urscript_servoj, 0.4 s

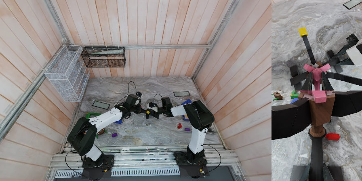R joints 20 112 48 15 -49 -41, 335 -48 26, 15 86 -49, 98 -18 -1, 20. L joints -39 91 58 -11 -2 -5, 344 33 128, 58 -43 -69, -56 -83 5, 16. Camera -117 59 880, 63 -1 -78, -2 -100 0
servoj([0.3495, 1.9551, 0.8415, 0.2633, -0.8493, -0.7103]) # right
rq_move(199) # right
servoj([-0.6774, 1.5797, 1.0148, -0.1893, -0.0308, -0.0887]) # left
rq_move(210) # left

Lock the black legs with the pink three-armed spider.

servoj([0.3492, 1.9500, 0.8426, 0.2625, -0.8475, -0.7149]) # right
rq_move(240) # right
servoj([-0.5292, 1.6406, 1.0898, -0.2760, 0.3778, 0.3444]) # left
rq_move(255) # left
